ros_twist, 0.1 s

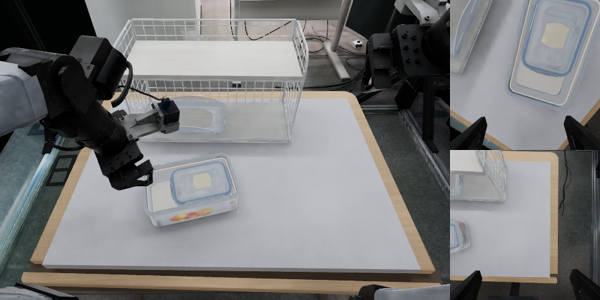R 277 -272 305, 46 1 -89, 3 -100 1, 95. L 266 143 140, 26 -18 -95, -86 -49 -14, 85. Camera -68 -27 556, 66 2 -75, 1 -100 -1

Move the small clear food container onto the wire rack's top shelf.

right_twist: {linear: {x: 0.000, y: 0.000, z: 0.000}, angular: {x: 0.00, y: 0.00, z: 0.00}}
right_gripper: {position: 0.095}
left_twist: {linear: {x: -0.002, y: -0.021, z: -0.027}, angular: {x: 0.03, y: 0.03, z: -0.16}}
left_gripper: {position: 0.086}
